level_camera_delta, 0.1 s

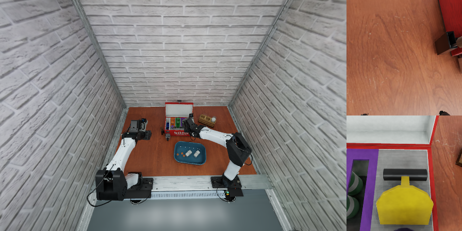R 140 785 526, 3 69 73, 100 -1 -3, 23. L -202 755 434, 16 81 56, 98 -8 -18, 56. Camera 906, 0 77 63, 100 0 0

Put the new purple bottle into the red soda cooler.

R499494500499500501477 L500500500500500500501
